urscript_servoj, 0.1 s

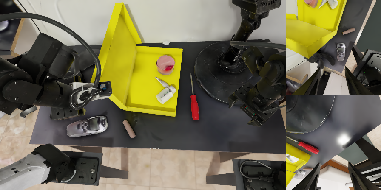R joints 18 84 43 -53 -8 66, 186 -224 132, -10 12 -99, -75 -67 -1, 64. L joints -28 58 53 -71 -6 51, 175 236 255, 28 -3 -96, -94 -20 -27, 54. Camera -13 -2 715, 40 13 -91, 6 -99 -12
servoj([0.3116, 1.4640, 0.7543, -0.9250, -0.1348, 1.1508]) # right
rq_move(77) # right
servoj([-0.4923, 1.0046, 0.9291, -1.2408, -0.1027, 0.8978]) # left
rq_move(105) # left

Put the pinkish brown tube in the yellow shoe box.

servoj([0.3115, 1.4360, 0.7316, -0.9289, -0.1229, 1.1163]) # right
rq_move(76) # right
servoj([-0.5997, 1.0192, 0.8369, -1.1843, -0.1270, 1.0083]) # left
rq_move(108) # left
